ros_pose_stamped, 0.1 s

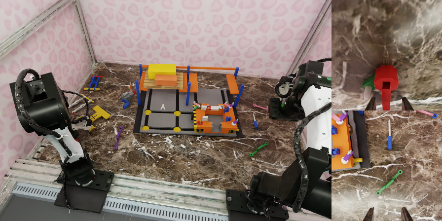R 240 -347 208, 42 0 -91, -1 -100 0, 30. L 127 444 18, -17 13 -98, -54 -84 -1, 30. Camera -278 -32 746, 67 10 -74, 15 -99 0
right_pose: {position: {x: 0.2399, y: -0.3467, z: 0.2083}, orientation: {x: 0.976, y: -0.003, z: 0.216, w: 0.001}}
right_gripper: {position: 0.0300}
left_pose: {position: {x: 0.1271, y: 0.4440, z: 0.0180}, orientation: {x: -0.954, y: 0.281, z: 0.100, w: 0.037}}
left_gripper: {position: 0.0295}

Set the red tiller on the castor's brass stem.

right_pose: {position: {x: 0.2399, y: -0.3466, z: 0.2082}, orientation: {x: 0.976, y: -0.003, z: 0.216, w: 0.000}}
right_gripper: {position: 0.0315}
left_pose: {position: {x: 0.1293, y: 0.4462, z: 0.0151}, orientation: {x: -0.952, y: 0.287, z: 0.099, w: 0.040}}
left_gripper: {position: 0.0300}
